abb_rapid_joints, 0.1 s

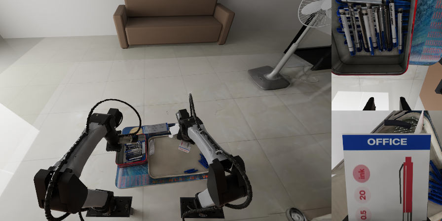R joints 16 90 70 -58 12 36, 317 -173 128, 25 -13 -96, -36 -93 4, 56. L joints -7 84 75 -81 0 73, 242 203 162, -1 0 -100, -99 -17 1, 30. Camera -53 -47 824, 64 0 -76, 1 -100 1
T_ROB_R: MoveAbsJ [16.3,90.2,70.0,-57.8,11.7,35.8], vmax, fine, tool0;
T_ROB_R: g_MoveTo 55.8;
T_ROB_L: MoveAbsJ [-6.8,84.5,74.6,-80.8,-0.1,73.4], vmax, fine, tool0;
T_ROB_L: g_MoveTo 30.0;

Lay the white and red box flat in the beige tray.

T_ROB_R: MoveAbsJ [13.9,83.7,63.7,-52.4,6.1,17.5], vmax, fine, tool0;
T_ROB_R: g_MoveTo 51.4;
T_ROB_L: g_MoveTo 30.4;
